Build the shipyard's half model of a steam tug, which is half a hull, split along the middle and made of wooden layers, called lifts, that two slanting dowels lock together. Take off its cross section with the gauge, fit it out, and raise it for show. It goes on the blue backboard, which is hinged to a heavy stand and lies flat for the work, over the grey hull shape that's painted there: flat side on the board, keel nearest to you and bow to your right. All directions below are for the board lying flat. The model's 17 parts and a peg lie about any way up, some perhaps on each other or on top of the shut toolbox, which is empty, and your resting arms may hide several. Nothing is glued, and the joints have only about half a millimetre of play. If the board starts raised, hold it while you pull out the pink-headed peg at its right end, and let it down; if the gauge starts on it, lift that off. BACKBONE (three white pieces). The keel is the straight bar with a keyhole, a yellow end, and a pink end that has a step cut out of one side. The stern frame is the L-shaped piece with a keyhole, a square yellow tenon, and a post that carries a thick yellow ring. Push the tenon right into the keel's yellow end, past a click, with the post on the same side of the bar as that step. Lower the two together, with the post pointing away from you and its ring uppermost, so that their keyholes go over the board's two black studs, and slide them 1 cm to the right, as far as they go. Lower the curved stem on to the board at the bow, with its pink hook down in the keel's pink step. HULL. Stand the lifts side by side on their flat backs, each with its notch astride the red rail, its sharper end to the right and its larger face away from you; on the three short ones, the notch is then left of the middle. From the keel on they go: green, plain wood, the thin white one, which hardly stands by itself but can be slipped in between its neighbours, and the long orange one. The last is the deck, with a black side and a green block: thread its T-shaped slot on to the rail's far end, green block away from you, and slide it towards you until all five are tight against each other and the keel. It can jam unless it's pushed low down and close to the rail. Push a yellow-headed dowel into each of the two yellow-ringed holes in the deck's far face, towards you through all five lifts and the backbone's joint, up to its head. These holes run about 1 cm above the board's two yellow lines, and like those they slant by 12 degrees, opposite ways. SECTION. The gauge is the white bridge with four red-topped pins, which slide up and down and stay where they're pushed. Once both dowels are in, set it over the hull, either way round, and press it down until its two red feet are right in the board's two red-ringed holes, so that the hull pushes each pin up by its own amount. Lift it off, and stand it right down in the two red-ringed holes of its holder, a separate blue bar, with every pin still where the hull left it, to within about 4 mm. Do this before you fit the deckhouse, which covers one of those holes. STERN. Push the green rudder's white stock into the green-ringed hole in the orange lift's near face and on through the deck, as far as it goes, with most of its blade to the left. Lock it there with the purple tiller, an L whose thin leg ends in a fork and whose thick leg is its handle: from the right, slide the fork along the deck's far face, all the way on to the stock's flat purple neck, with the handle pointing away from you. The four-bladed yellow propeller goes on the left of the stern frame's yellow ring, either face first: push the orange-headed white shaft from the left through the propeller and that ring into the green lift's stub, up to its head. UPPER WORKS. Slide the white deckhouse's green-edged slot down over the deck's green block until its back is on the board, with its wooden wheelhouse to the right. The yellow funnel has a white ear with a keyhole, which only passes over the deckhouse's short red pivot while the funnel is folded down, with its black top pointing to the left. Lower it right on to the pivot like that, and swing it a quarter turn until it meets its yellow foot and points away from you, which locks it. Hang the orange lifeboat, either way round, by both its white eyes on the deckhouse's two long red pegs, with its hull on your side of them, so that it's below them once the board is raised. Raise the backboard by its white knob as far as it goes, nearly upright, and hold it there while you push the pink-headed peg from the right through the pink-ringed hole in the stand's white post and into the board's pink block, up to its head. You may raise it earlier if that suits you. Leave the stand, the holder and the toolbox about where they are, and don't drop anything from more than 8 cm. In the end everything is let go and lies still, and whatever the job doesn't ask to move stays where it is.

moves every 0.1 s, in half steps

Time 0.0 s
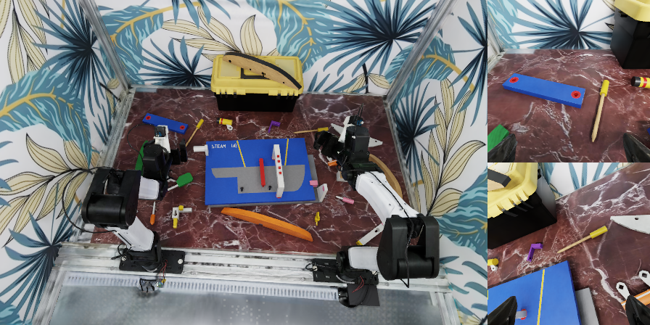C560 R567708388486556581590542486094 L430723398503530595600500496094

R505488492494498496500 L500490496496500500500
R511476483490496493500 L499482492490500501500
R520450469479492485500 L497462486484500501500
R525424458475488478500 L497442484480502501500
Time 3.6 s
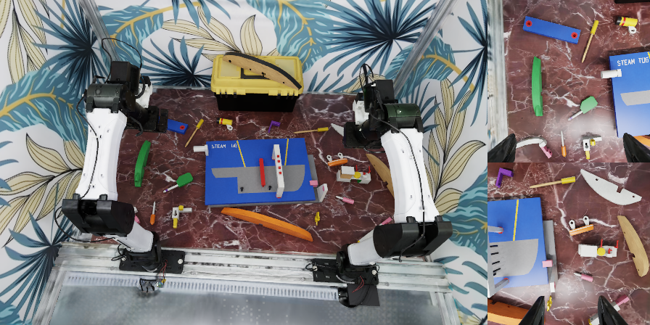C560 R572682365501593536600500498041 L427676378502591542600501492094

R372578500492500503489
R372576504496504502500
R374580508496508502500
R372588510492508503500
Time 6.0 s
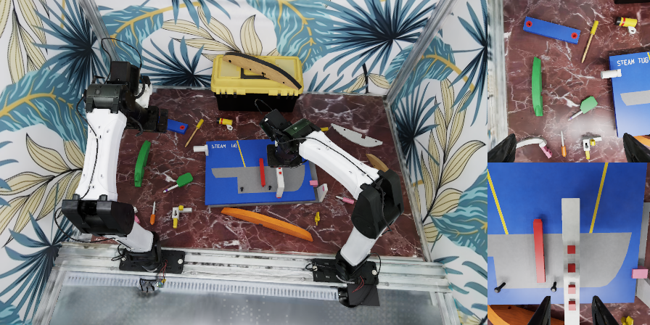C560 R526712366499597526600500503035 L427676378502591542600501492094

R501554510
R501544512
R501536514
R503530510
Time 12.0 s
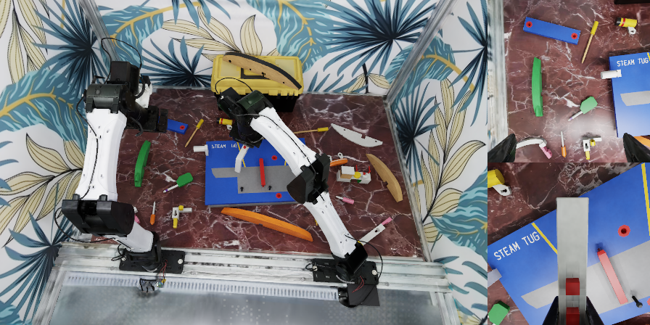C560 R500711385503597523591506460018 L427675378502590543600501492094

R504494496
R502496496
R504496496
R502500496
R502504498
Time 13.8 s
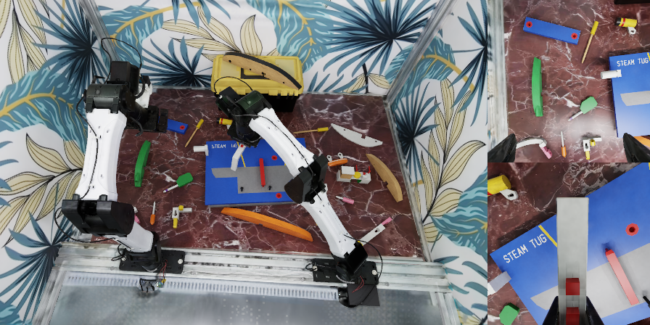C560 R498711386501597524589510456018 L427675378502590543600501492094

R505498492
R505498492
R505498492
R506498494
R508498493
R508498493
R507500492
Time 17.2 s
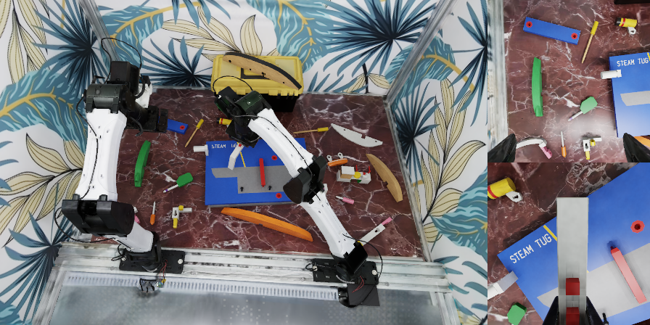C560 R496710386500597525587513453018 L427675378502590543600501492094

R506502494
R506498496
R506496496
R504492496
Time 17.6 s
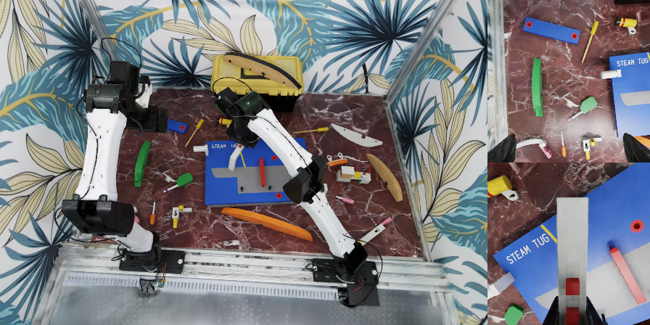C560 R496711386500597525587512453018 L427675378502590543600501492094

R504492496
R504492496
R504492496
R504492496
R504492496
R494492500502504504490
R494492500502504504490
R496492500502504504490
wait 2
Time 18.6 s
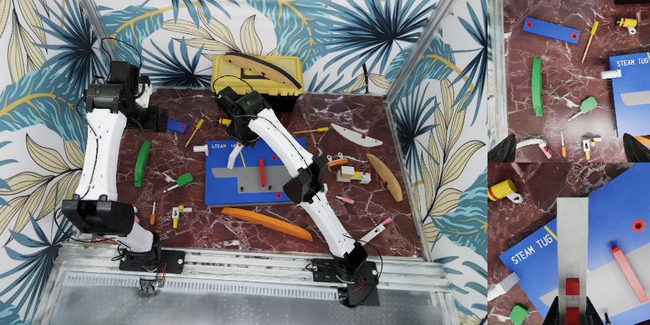C560 R496710386499597526586514452018 L427675378502590543600501492094

hold
hold
hold
R496496500
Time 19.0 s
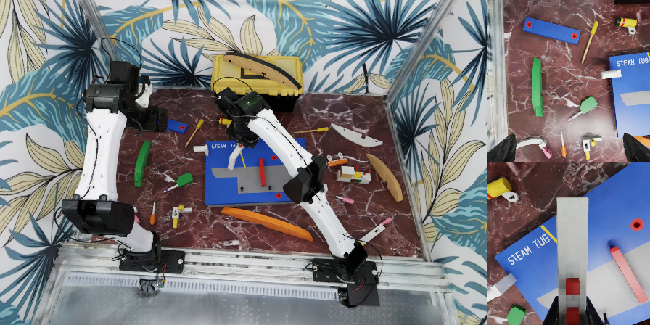C560 R496711386500597525586512451018 L427675378502590543600501492094

R496492500
R496492502
R496492502
R496492502
R498496502
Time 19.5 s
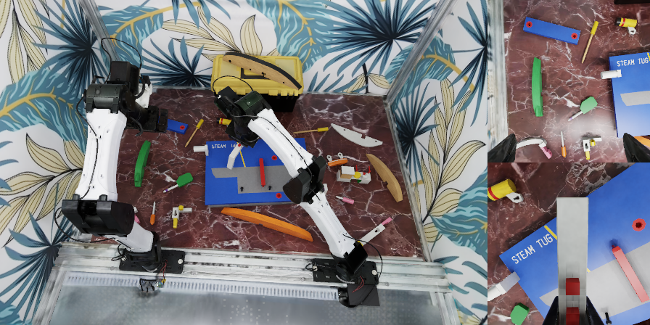C560 R495710386499596526586514451018 L427675378502590543600501492094

hold
R502508498
R502508498
R502508498
R506508496498498496490
R511510491498496496490
R525512484498488494490
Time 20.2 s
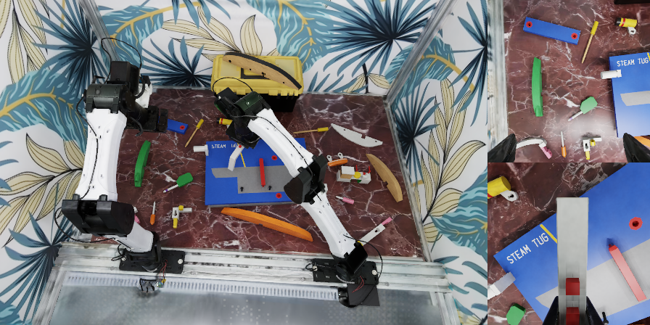C560 R499713383504598520587506451018 L427675378502590543600501492094

R529500486504480498490
R521472511523468515490
R516468529532460524490
R532480524534448524490
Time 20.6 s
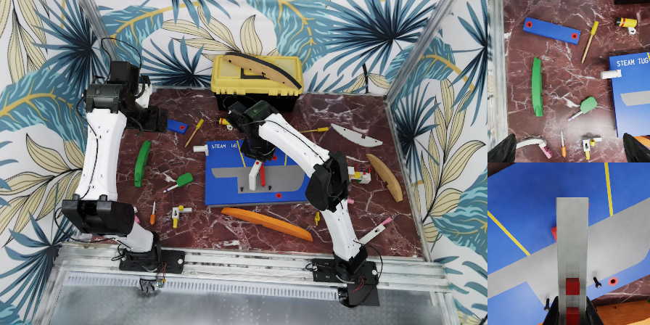C560 R512714370513599510593492465018 L427675378502590543600501492094

R542488525533438522490
R547502521533432520490
R542504525535430520490
R507516544535446522490
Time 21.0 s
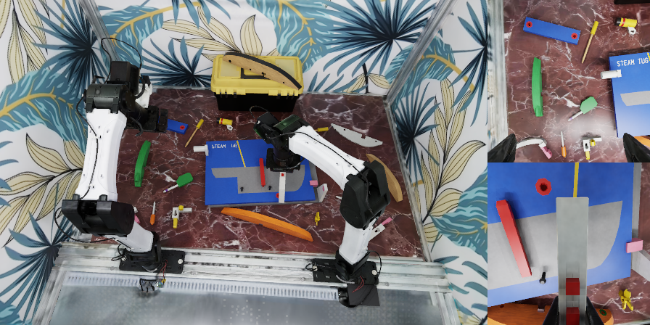C560 R530716360511599510599490492018 L427675378502590543600501492094

R474522564536464524490
R447524578536478526490
R445524578534488526490
R449512573534492524490
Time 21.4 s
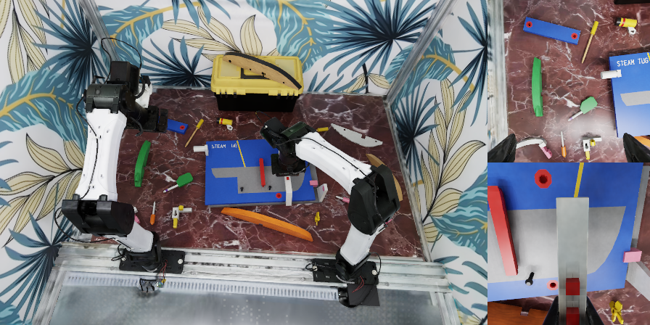C560 R532719360509599512600491502018 L427675378502590543600501492094

R451510571532494524490
R449508571530496524490
R449508571530496524490
R451508571529496522490
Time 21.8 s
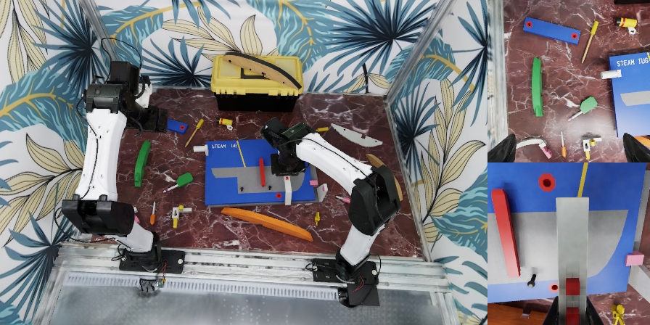C560 R531719360507599514600492503018 L427675378502590543600501492094

R454508567527496520490
R454508565527498520490
R454506565527498520490
R454506563525498520490
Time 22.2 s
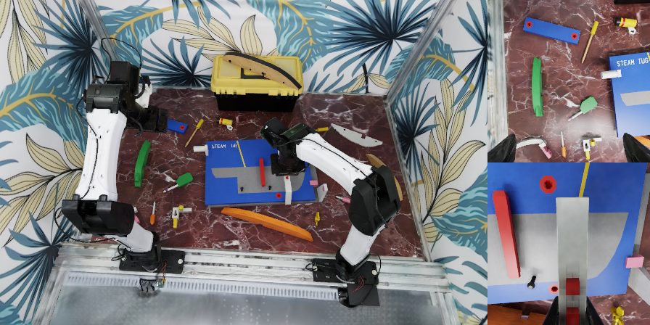C560 R531720361507599515600492503018 L427675378502590543600501492094

R454506563525498520490
R454506561525500520490
R456506561525500520490
R456506561523500521490
R452506565525500522490
R448506567527498522490
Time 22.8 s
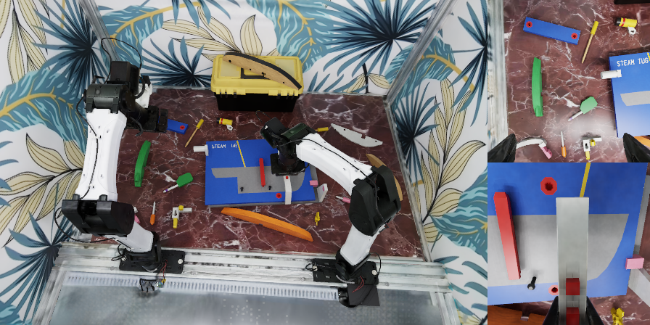C560 R531720361507599516600492504018 L427675378502590543600501492094

R447506572530498524490
R447506574530498524490
R447506574528500524490
R447506572528500524490
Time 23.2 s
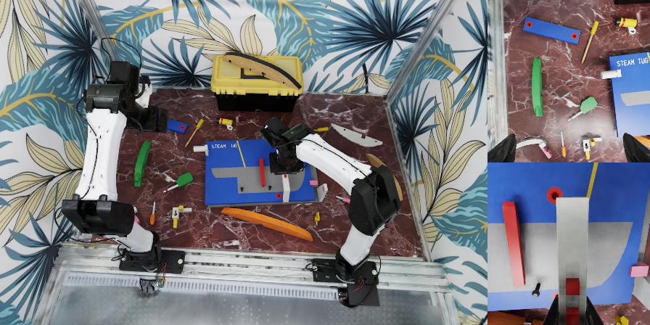C560 R529720363505598519600494504018 L427675378502590543600501492094

R447506572528500524490
R447504572528498524490
R448504569527498522490
R448504569527498522490
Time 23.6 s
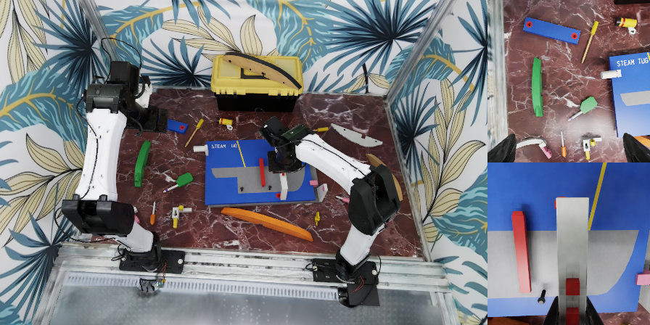C560 R528721365502598522600497505018 L427675378502590543600501492094

R448504569527500522490
R448504569527500522490
R452502565525500522490
R456502561523500521490
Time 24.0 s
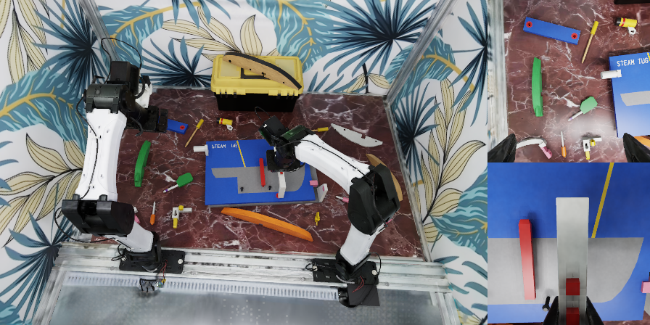C560 R526721367500597524600499505018 L427675378502590543600501492094

R458500557521500519490
R458500557521500519490
R459500555521500519490
R459500555521500519490
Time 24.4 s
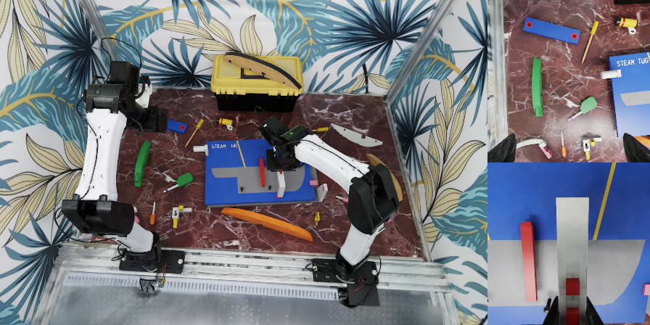C560 R526722368499597525600500505018 L427675378502590543600501492094

R459498553521500517490
R465494546519500515490
R467482544521500517490
R469482544521500517490
R467486544519500517490
R467488542519500517490
R465492542519498517490
R465494542519498517490
R465496542519498517490
R465498542519498517490
R465502542519498517490
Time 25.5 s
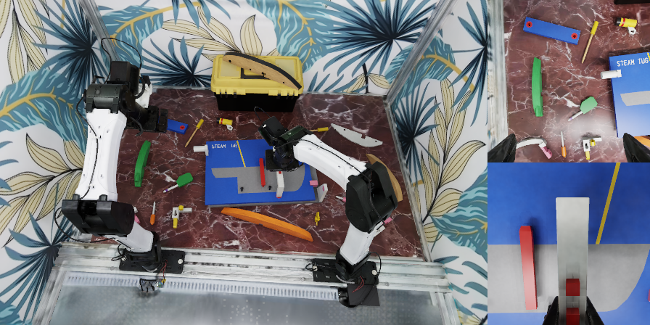C560 R526723369499597525600500504018 L427675378502590543600501492094

R467504542519498517490
R467506542519498517490
R467508540517498517490
R465508540517498517490
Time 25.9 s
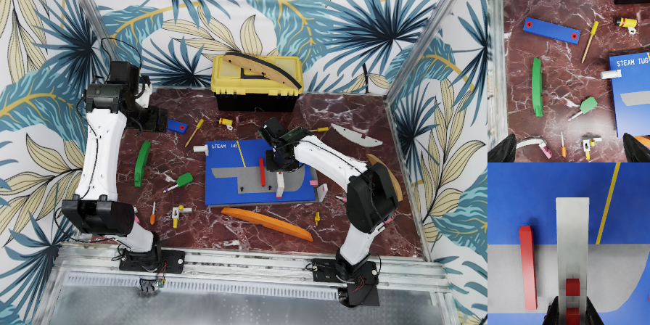C560 R526724369499597525600500504018 L427675378502590543600501492094

R465508540517498515490
R465508540517498515490
R465508540517498515490
R465508540517498515490
R467508540517498515490
R467506542517498515490
R467508542517498515490
R474506530513498511490
R491502511504500504490
R500500500500500500490
hold
R498500504
R498500504
R498500504
R498500504
R498500504
R496500502
R496500502
R498500504
R498500504
R498500504502500502525 L500500500500500500460
R498500504502500502525 L500500500500502500460
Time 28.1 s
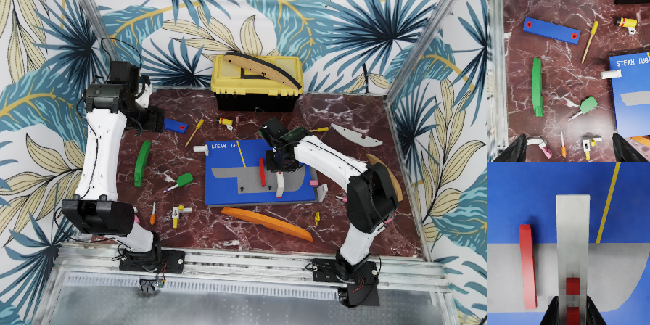C560 R526724367499597523600500505031 L427675378502590543600501492065

R498500504502500502521 L500500500500500500462
R491488517508500505500 L500500500500500500483
R487484523512500507500 L500500500500500500491
R487484523512502505500
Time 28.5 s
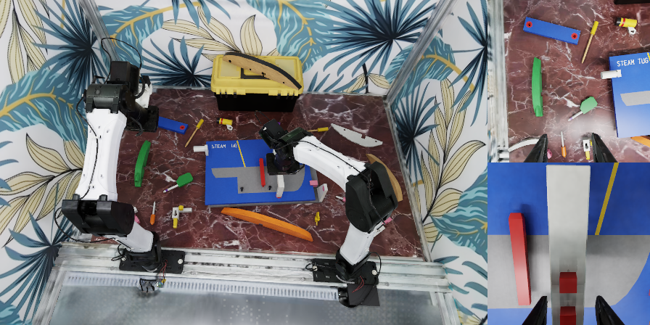C560 R527726366500598521600499505041 L427675378502590543600501492039

R489484521510502505500
R493486514508502503500
R497486512506502504500
R497488508506502502500
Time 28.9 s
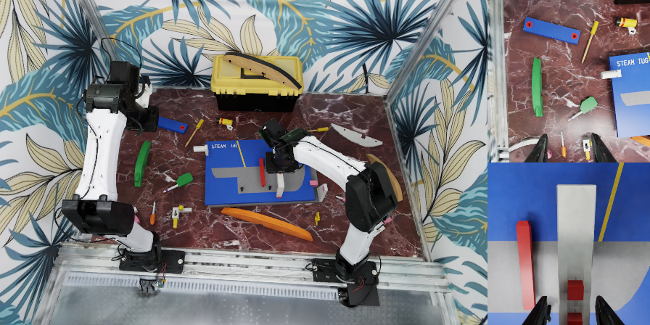C560 R526725368498597523600500505041 L427675378502590543600501492038

R498488506
R500490504
R502482502
R502476496
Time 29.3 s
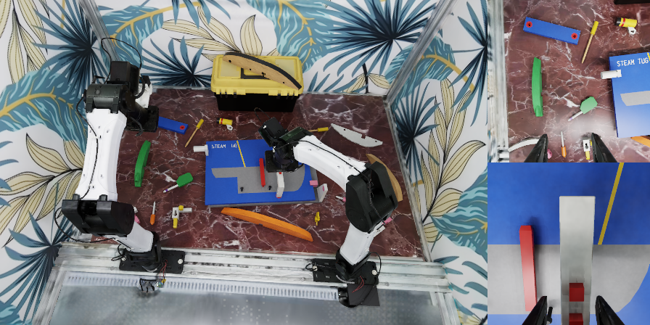C560 R525724369498597525600501505041 L427675378502590543600501492038

R501470492 L528494494504500500500
R505470488 L557488486508498499500
R507468484 L602478473518496499500
R507466480 L632468463526492496500
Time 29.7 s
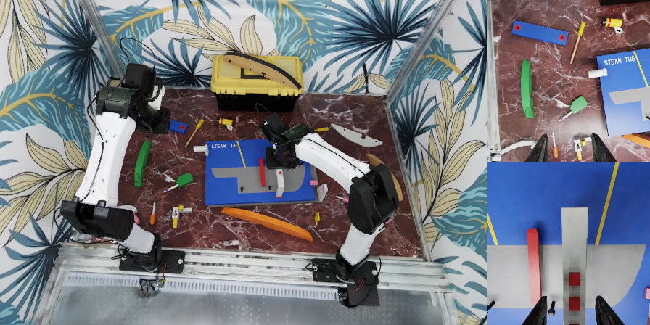C560 R525719369497596527600501504041 L439674375505589545599501488038

R507464478 L640464461530486496500
R506462476 L636464467532478496500
R528442472498500500500 L633482473532472496500
R550424469500502504500 L631494480534468496500
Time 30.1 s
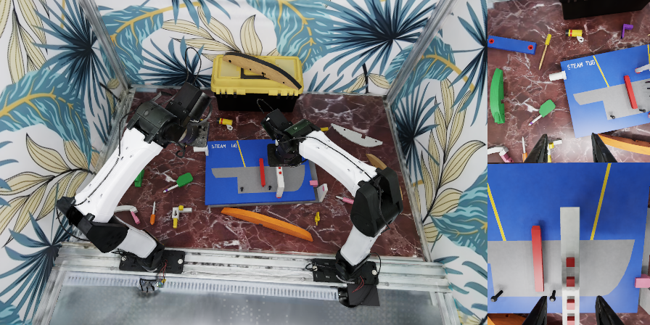C560 R527712368497596528600502504041 L466670365508582556599502484038

R590408472505506510500 L629516486534466496500
R619404476509508515500 L628536490534468496500
R639422477509508517500 L620562490534470496500
R641448473507502520500 L614580491534472496500
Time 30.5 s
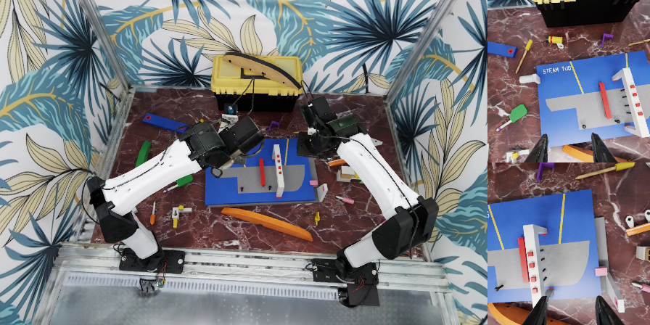C560 R548694368492592539599512493041 L489678360503575566600504491038

R624488472503498518500 L610594491534474494500
R607510475501492518500 L612598493536478492500
R575520481501488518500 L612600491536480492500
R552516491505484518500 L614600489536482492500
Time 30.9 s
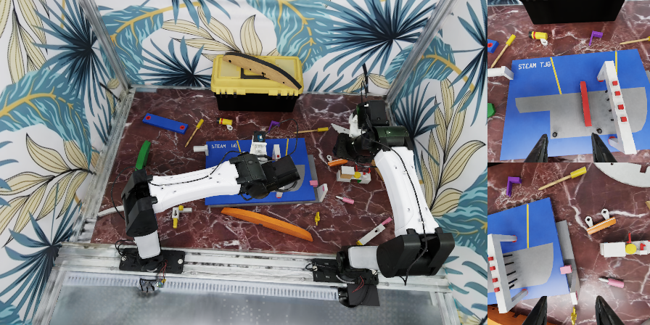C560 R571692364490590543597518484041 L507696356499567575600505497038

R524512498507482516500 L605590487532484492500
R506508500505482514500 L593582486530486492500
R490508501503484510500 L578554491527488490500
R484508501503486508500 L564536494525490490500
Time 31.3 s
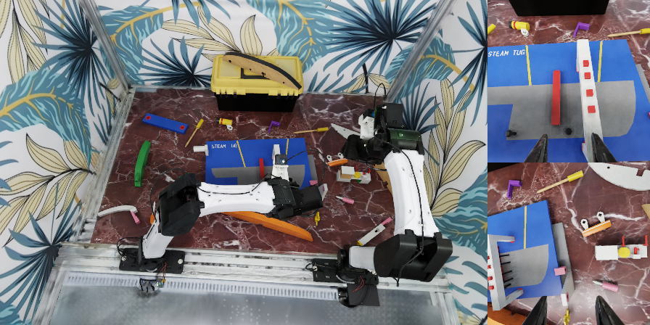C560 R575692364486588545597522487041 L522713353497560580600504501038

R482510499500488506500 L544518497522492493500
R484510499500490506500 L528510498518494495500
R484510499500492506500 L514502499516496499500
R486510499500492506500 L506498500512496501500
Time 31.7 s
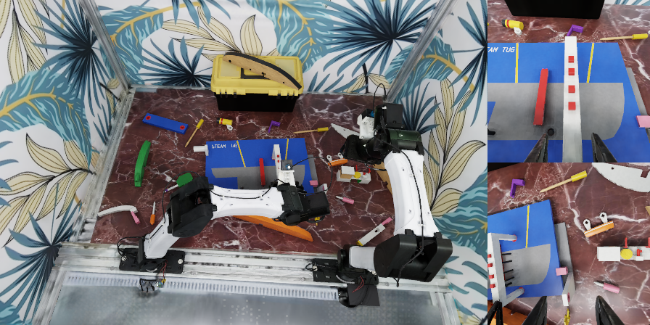C560 R575693364484588545597523490041 L527715352497556583600500504038

R488508499500494506500 L504496498510498503500
R492504501 L502498498510498503500
R496500500 L498500496508500505500
L498502496508500507500
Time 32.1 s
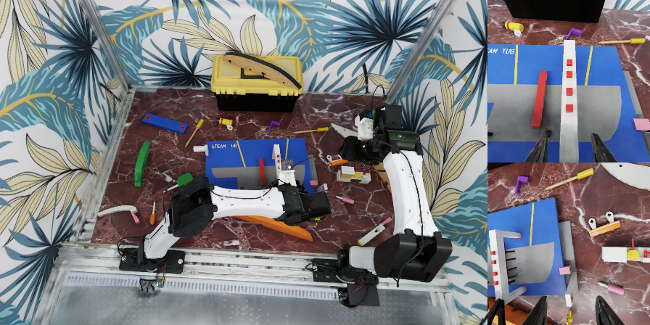C560 R573693364481587544596525492041 L527714353497554584600498504038

L498504496506500506500
L498504498504500506500
hold
hold
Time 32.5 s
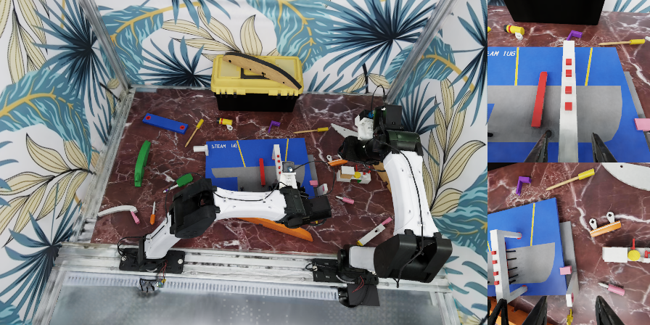C560 R573693364480587545596526492041 L527715352496552585600500504038

hold
hold
hold
hold
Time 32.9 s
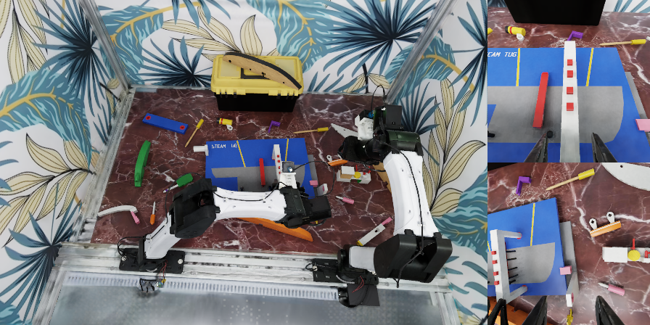C560 R573693364480587545596526492041 L527715352496552585600501504038

hold
L499510522
L498518538
L497524548
L493530551
L497528544
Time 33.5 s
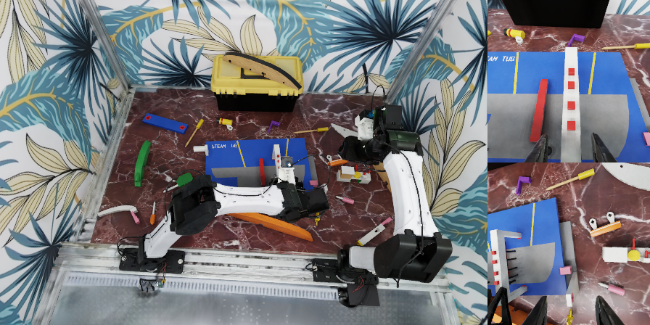C560 R573693364480587545596526492041 L526717358495551586600501505038

L502526534
L504524524
L501528520494502502500
L499530518494502502500
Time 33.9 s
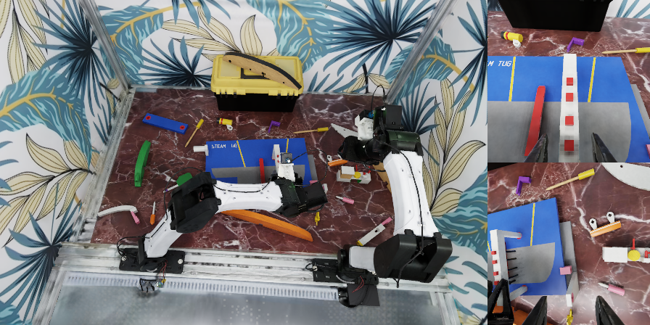C560 R573693364480587545596526492041 L527718362495550586600501505038

L499532520494502502500
L499530520494502500500
L499528518494502500500
L499528512494502500500
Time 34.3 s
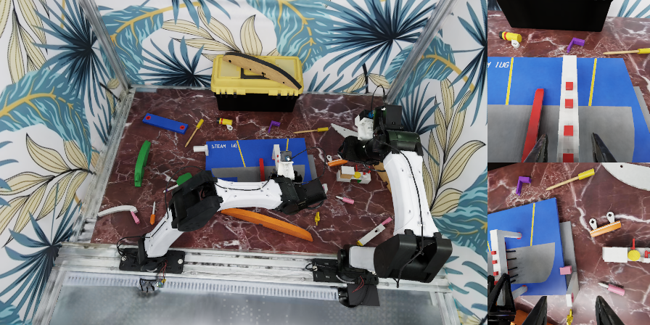C560 R573693364480587545596526492041 L527719364495550586600500506038

L499526508494502502500
L498524504494502502500
L496522504494502502500
L496522504494502502500
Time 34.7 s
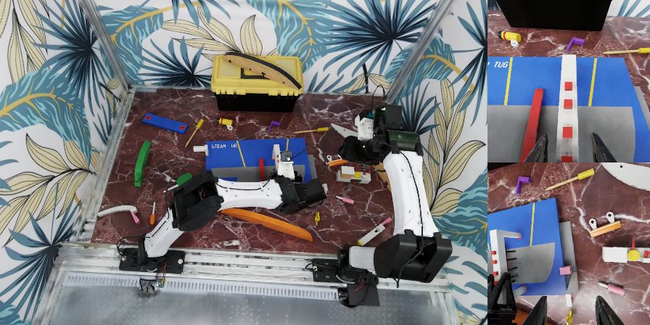C560 R573693364481587545596525492041 L527719364495550586600501505038

L496520504494502500500
L498516504
L498512502
L502504502
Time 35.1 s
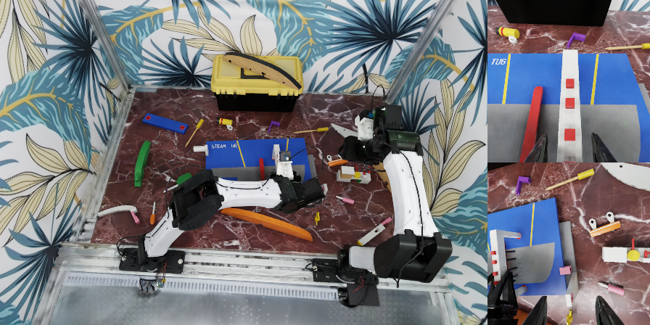C560 R573693364481587545596525492041 L526722365495552585600501505038

hold
hold
hold
L498500500500500500462
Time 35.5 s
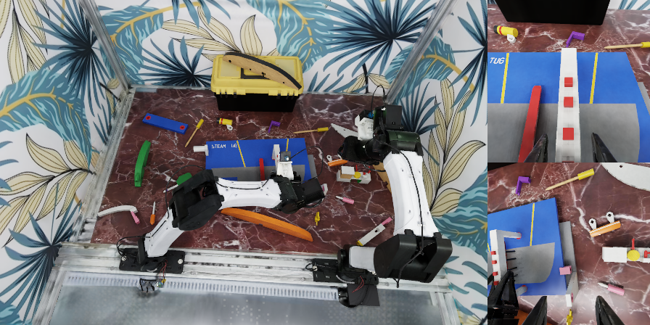C560 R573693364481587545596525492041 L527722365496553585600501504028

L498500500500500502462
L498500500500500500483
L500498500500500500483
L500500500500500500483
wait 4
L500488500
L500476500
L498450500
L496426502
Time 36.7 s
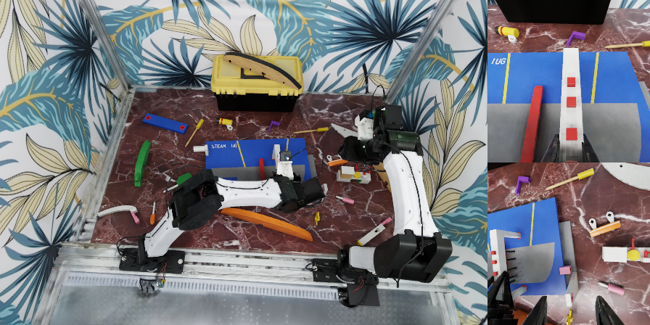C560 R573693364481587545596525492041 L526721365495553584600502504018

L454418529502484498490
L407418556504470498490
L365422581504458496490
L347420590506452494490
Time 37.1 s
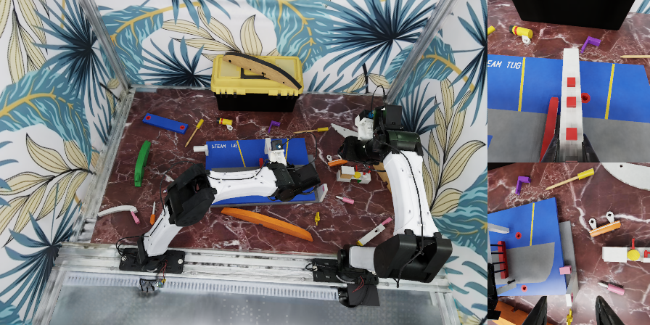C560 R573693364481587545596525492041 L518716372488557581599499516018

R472504506504494500500 L320416600512446505490
R447508511508488499500 L314428598511444509490
R403512524514478501500 L335440581510450505490
R378508536524472502500 L348444572510452503490
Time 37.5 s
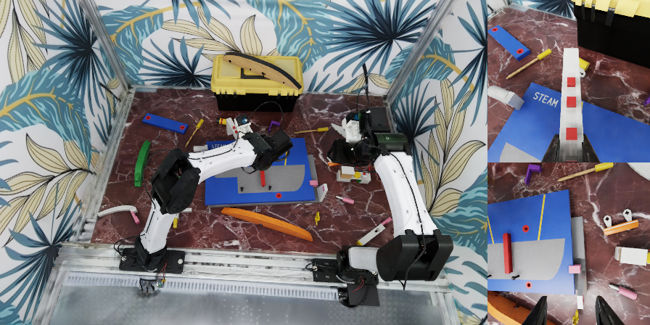C560 R563697364477588542597525502041 L490712390462556574590504544018

R365506547530470502500 L352446572510454501490
R361504553534472504500 L351446578512452499490
R362500559536474506500 L351454584514450499490
R360506563534474506500 L357466583514452501490
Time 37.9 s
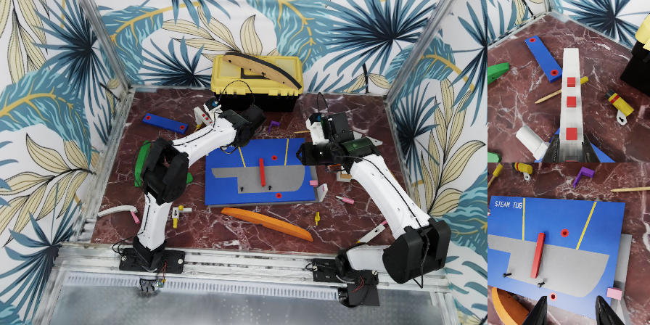C560 R540700367466582546594524525041 L466709403445556562575502566018

R358508563534474506500 L363492581510454503490
R354506564534474506500 L365512579506454506490
R352504562535472508500 L365518579504454506490
R350500562535472508500 L365514579506454506490
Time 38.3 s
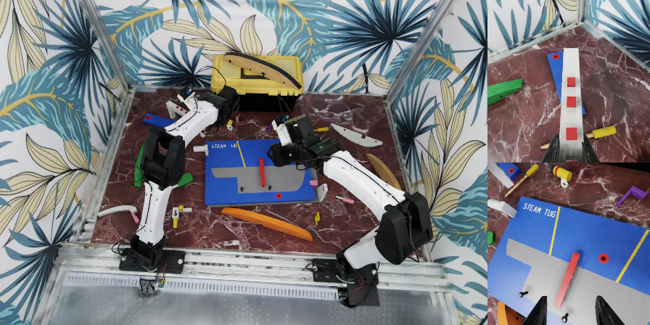C560 R518707373458578547588521543041 L443714418430555546556502583018

R346492564539470510500 L369510575506454506490
R340480564541468511500 L370510571505456508490
R350474562541468511500 L399516547503466508490
R361476555539470512500 L425524521499474508490
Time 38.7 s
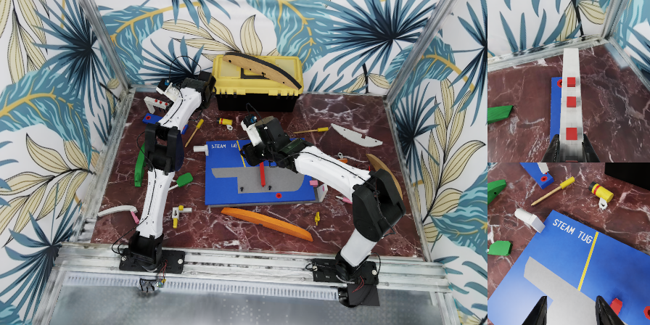C560 R496711379449571548579517559041 L423720431422555531536499593018

R385476548535474510500 L460520497497486510490
R400476541529478508500 L484508495501492508490
R424474531525484508500 L497494492503496508490
R442474526521488509500 L500488494505498508490
